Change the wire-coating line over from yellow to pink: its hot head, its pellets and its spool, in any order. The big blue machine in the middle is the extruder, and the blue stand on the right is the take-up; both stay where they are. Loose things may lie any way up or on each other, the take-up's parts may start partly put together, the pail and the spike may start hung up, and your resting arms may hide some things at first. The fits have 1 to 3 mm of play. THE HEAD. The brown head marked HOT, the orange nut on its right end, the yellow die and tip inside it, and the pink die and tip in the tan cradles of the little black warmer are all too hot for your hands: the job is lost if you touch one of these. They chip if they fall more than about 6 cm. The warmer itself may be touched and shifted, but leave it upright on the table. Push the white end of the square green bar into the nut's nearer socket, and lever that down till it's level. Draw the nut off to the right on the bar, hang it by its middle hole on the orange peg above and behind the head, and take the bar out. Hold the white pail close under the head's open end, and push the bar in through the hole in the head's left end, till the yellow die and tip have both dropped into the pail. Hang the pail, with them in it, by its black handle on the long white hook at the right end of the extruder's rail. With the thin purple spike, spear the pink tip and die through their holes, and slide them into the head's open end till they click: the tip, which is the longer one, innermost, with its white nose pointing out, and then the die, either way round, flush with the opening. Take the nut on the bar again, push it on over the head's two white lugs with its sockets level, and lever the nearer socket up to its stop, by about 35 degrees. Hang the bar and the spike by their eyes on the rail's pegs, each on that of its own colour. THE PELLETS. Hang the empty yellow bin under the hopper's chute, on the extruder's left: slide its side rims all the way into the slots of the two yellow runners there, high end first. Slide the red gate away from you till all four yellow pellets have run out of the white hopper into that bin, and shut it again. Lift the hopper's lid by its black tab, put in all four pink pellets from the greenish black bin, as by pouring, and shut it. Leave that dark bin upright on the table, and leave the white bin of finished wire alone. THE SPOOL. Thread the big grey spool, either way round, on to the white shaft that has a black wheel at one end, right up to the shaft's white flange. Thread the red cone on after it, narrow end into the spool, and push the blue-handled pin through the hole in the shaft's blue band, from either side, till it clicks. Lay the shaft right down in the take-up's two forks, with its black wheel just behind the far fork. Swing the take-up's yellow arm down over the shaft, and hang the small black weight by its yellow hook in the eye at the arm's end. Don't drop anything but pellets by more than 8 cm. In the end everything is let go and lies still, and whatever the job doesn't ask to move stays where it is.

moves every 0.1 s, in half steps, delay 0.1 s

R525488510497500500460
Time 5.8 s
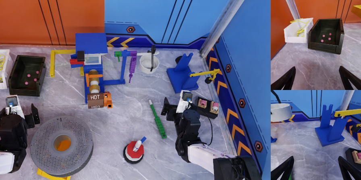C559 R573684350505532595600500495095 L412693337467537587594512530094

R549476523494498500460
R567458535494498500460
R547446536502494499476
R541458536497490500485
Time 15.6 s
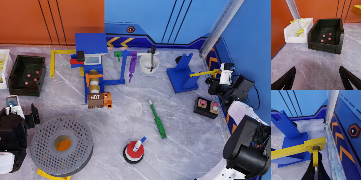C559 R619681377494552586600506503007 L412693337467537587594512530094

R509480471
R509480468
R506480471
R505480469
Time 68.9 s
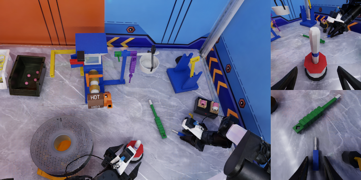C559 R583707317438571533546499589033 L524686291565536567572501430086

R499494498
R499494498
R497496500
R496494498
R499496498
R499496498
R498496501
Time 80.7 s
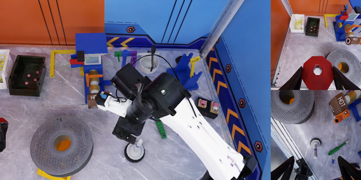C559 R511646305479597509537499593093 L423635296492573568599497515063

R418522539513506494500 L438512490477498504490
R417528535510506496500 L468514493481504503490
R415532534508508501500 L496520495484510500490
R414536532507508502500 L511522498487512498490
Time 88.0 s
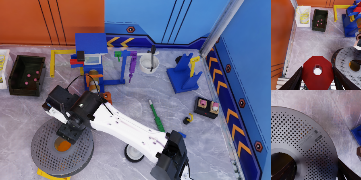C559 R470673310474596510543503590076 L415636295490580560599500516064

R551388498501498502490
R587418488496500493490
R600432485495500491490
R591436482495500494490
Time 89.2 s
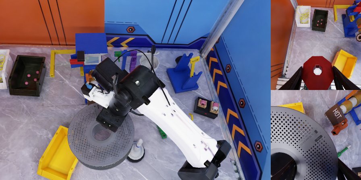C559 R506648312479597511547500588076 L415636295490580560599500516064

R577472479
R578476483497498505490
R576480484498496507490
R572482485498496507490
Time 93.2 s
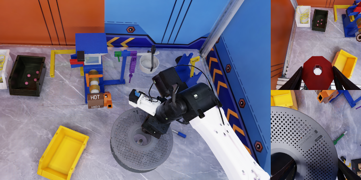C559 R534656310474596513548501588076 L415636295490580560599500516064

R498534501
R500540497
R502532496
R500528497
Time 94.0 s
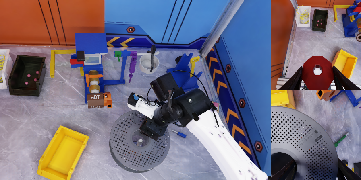C559 R534662311473595514548501588076 L415636295490580560599500516064

R502524493
R503520495
R503516495
R502516493
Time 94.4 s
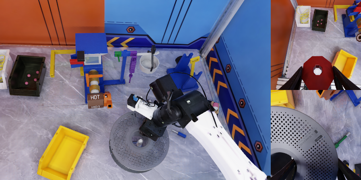C559 R534663311473595515548500588076 L415636295490580560599500516064

R503516492
R503516492496498495490
R503514492
R503508495
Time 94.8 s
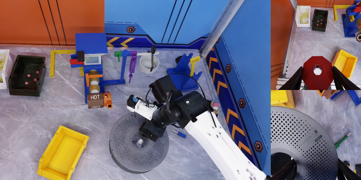C559 R534664311473595514548501588076 L415636295490580560599500516064

R503506497
R503502500
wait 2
R504516502
R504532502
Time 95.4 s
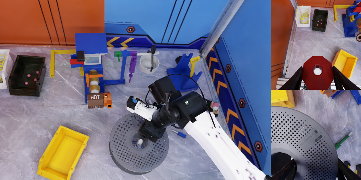C559 R534665310474596513548501588076 L415636295490580560599500516064

R505544503499502498490
R504544507
R502540511
R499540511
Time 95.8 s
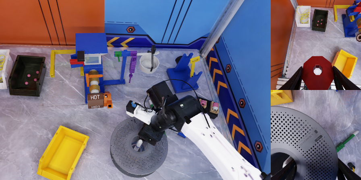C559 R535673309475596510548503588076 L415636295490580560599500516064

R499538511
R499532511
R499526511
R499514511
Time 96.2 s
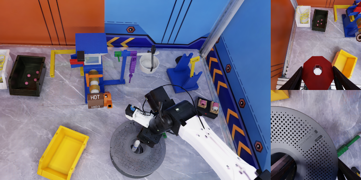C559 R535679309475596511548503588076 L415636295491580560599500516064

R501512510
R502512509
R502518506
R504518505
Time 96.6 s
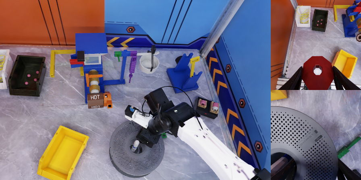C559 R534682310475596512548502588076 L415636295491580560599500516064

R502518506
R504512507
R504508507
R502504506
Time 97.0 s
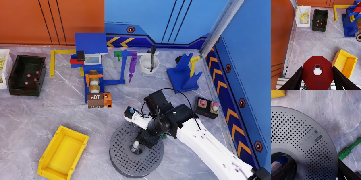C559 R534684310474596512548502588076 L415636295491580560599500516064

R504502505
R504502505
R504502505
R504502505
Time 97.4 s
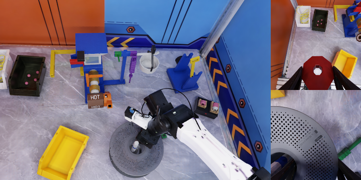C559 R534684310474596512548502588076 L415636295491580560599500516064

R503502503
hold
hold
hold
R503502503499500498514
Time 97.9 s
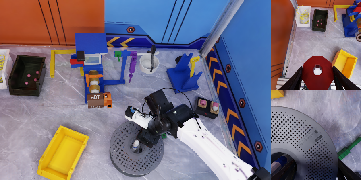C559 R535684311474596513548501588076 L415636295491580560599500516064

R505502506499500498508
R505502506499500498505
hold
hold
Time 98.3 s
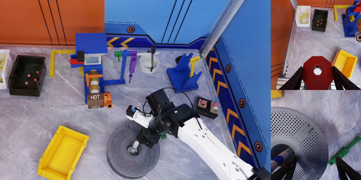C559 R535684311474596513549501587083 L415636295491580560599500516064

hold
hold
hold
hold
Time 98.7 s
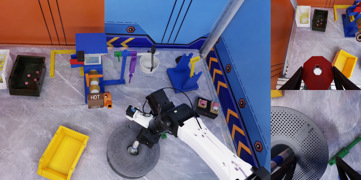C559 R535684311474596513548501588083 L415636295491580560599500516064

hold
hold
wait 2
R502476496 L530504501507506499490
R505452490497500497500 L559506501514512498490
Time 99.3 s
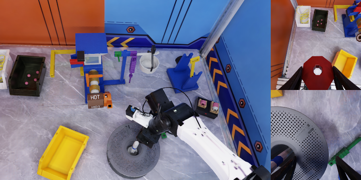C559 R535684311475596512548502588083 L416637295491580560599500515064

R506436489 L575510501519514497490
R525438489499500498460 L572502501522510494490
R545448488499498498460 L568500508522504494490
R555456487500498500471 L560500514519502494490
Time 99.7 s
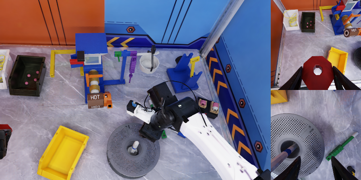C559 R538675312476596512549502587045 L431638293504574567600497498064

R565470486500496503491 L561504519516502494490
R572486485498492504495 L558500516519500494490
R579502484495492504500 L560496514520500493490
R576516484495488504500 L564500516520502493490
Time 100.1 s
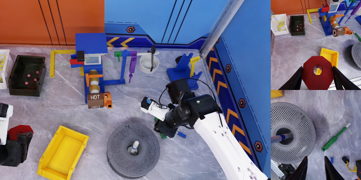C559 R550671314475596513551502586036 L445641293513570570599495487064

R572526480495486504500 L565502520519500494490
R568530478495486504500 L566504522517502496490
R565536486500486506500 L572504522519502497490
R561544494502486506500 L575506522519504497490
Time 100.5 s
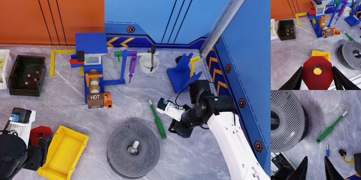C559 R564675314475596511551503586036 L457643294521565573597493478064

R557550501502486506500 L575506520519506497490
R556556504505486506500 L575502520520506496490
R556562504505486506500 L577498518523510496490
R554560501505486506500 L575496517523510496490
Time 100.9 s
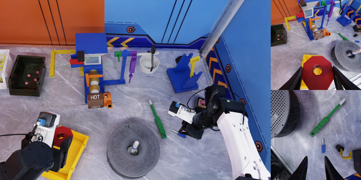C559 R577683315473595513549502587036 L473646294529560574594495467064

R552560500505486506500 L577496515522512494490
R554560501508488506500 L581496514523512496490
R551560498508488506500 L577494513522512494490
R527542498507490505500 L581494512522514494490
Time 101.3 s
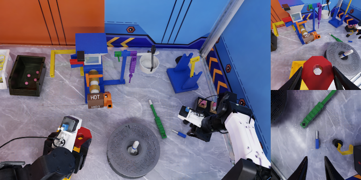C559 R587691316472595514548501588036 L485648295536556575591495459064

R505524496504490505500 L584496512523516493490
R489512494503492503500 L580494510522516494490
R485510489500494506500 L584496509522518494490
R484510487497496505500 L587492506522518492490
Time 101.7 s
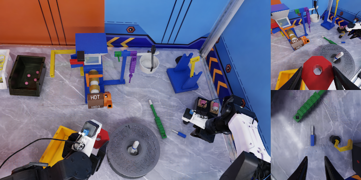C559 R590692317472595517545498589036 L497650295545550574587497450064

R484510485497498505500 L589494502519520491490
R487508488497498505500 L592492502521522490490
R491504492 L596488504521522490490
R493500498 L590486504521522490490
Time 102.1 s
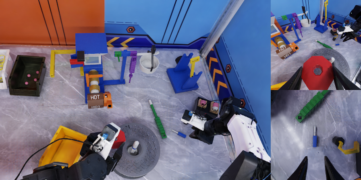C559 R588694315470594515544500590036 L512653296554542573580500440064

R496500498 L584488502518520490490
L574482502518518490490
L564478503516516488490
L555476503515514490490
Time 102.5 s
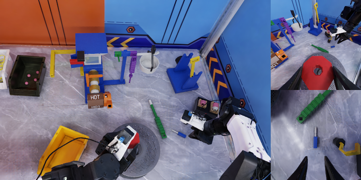C559 R588694315469594515544500590036 L521655296559539571576503435064

L545474500512512490490
L533478501509508489490
L524482500508504491490
L517490501506504492490
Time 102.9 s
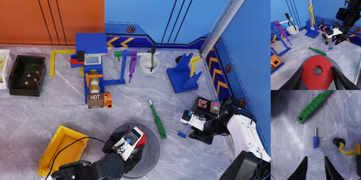C559 R588694315469594515544500590036 L525655297563535570574503432064

L514500501505502496490
L510508502
L507514502
L506512500
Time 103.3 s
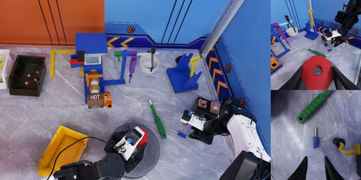C559 R588694315469594515544500590036 L526655297563534570573502432064

L506506500
L506502500
L506500500
L504502502
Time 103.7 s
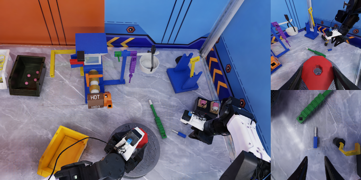C559 R588694315469594515544500590036 L526656297564533570573502432064

L503502500
hold
hold
hold
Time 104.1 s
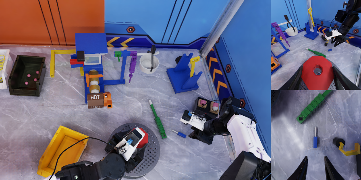C559 R588694315469594515544500590036 L526656297564533570573503432064

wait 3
L503494500498498504490
L504488499494494508490
L506490498494492508490
L504490499494490505490
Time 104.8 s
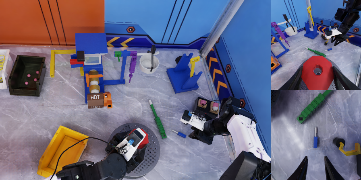C559 R588694315469594515544500590036 L527656296563535569573504431064

L496502501496488501490
L490512504496486501490
L490512504497486500490
L490514504497488500490
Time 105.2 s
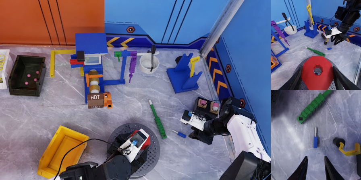C559 R588694315469594515544500590036 L528657296561536570574504433064

L489518502497488500490
L489518502497488500490
L490510504497490500490
L492502507499492498490
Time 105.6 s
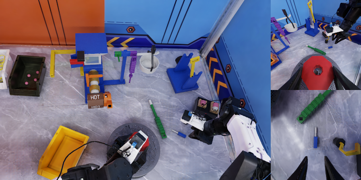C559 R588694315469594515544500590036 L527660295559538571576504435064

L492498507500492497490
L492498507500492497490
L492498507499492498490
L492498507499492498490
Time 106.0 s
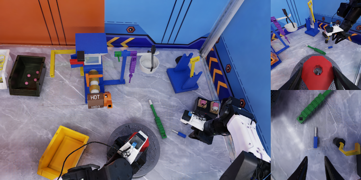C559 R588694315469594515544500590036 L527660295559538571576503435064

L494500505500494500490
L495498504
hold
hold
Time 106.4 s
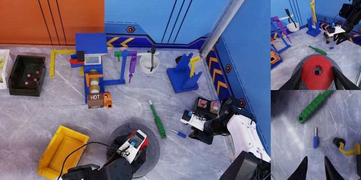C559 R588694315469594515544500590036 L526659296557537573578503437064

hold
hold
L500506500
L502510499
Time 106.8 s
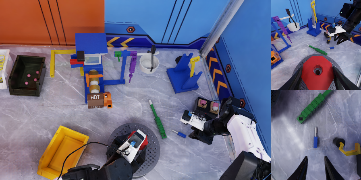C559 R588694315469594515544500590036 L526660296557538573578503437064

L502516499
L502520499
L499522498
L499520498
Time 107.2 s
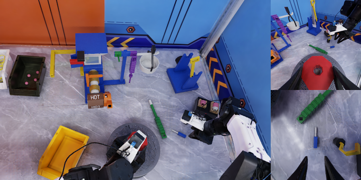C559 R588694315469594515544500590036 L526662296557539573578504437064

L502516499
L502522499
L500526500
L499520498
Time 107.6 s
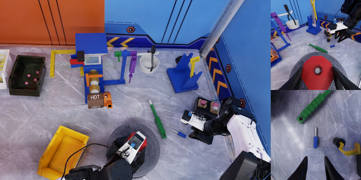C559 R588694315469594515544500590036 L526665296557539573578504437064

L499518498
L499518498
L499520498
L499522498
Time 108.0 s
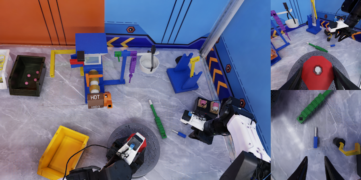C559 R588694315469594515544500590036 L526667296557538573578503437064

L499522498
L499522498
L499522498
L499522498
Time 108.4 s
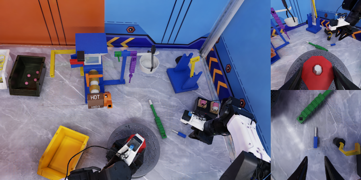C559 R588694315469594515544500590036 L526670296557538573578503437064

L499520498
L499522498
L499522498
L499520498
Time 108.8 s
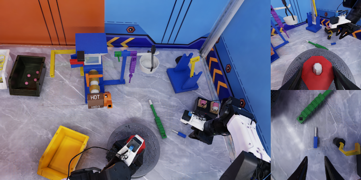C559 R588694315469594515544500590036 L526672296557538573578503437064

L499520498
L499522498
L499520498
L499520498
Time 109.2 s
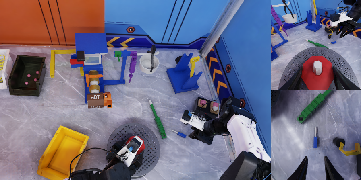C559 R588694315469594515544500590036 L526675296557538573578504437064

L499520498
L499518498
L499520498
L499518498
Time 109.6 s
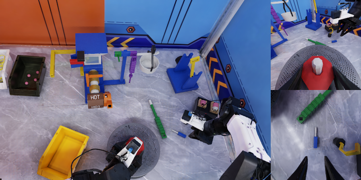C559 R588694315469594515544500590036 L526677296557538573578504437064

L499518498
L499518498
L499518498
L499516498
